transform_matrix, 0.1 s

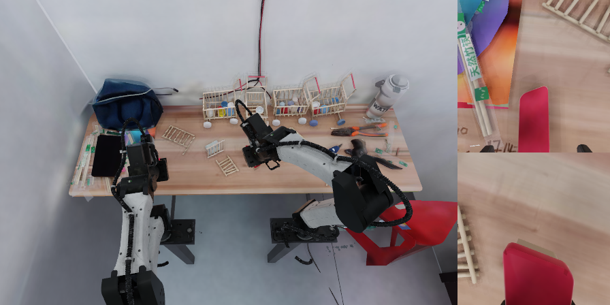R 236 -79 71, 33 12 -94, 35 -94 1, 32. L 198 257 81, 61 8 -79, 12 -99 -1, 53. Camera -193 18 894, 48 -1 -88, -1 -100 0
right matrix: 0.877 0.347 0.333 0.236 0.327 -0.938 0.117 -0.079 0.353 0.006 -0.936 0.071; gripper: 0.032
left matrix: 0.782 0.121 0.612 0.198 0.091 -0.993 0.079 0.257 0.617 -0.006 -0.787 0.081; gripper: 0.053

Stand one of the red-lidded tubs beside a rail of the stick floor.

right matrix: 0.820 0.476 0.316 0.240 0.436 -0.879 0.193 -0.055 0.370 -0.020 -0.929 0.074; gripper: 0.022
left matrix: 0.782 0.121 0.612 0.198 0.091 -0.993 0.079 0.257 0.617 -0.006 -0.787 0.080
